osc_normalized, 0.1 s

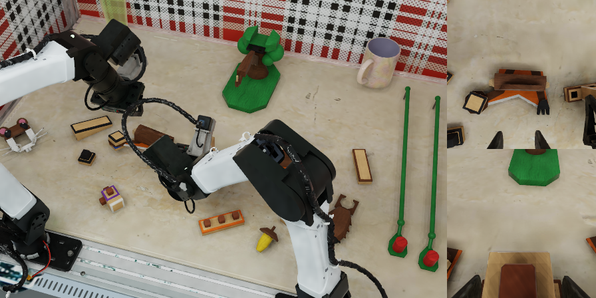R 288 12 67, 87 1 -49, 0 -100 -2, 70. L 295 179 154, 37 -15 -92, -11 -99 12, 30. Camera -397 -216 952, 62 17 -77, 27 -96 0

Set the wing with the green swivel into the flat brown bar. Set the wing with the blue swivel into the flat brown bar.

[-0.025, -0.002, 0.026, 0.001, -0.004, -0.001, -0.49, 0.039, 0.006, -0.003, -0.045, 0.123, 0.186, 0.38]
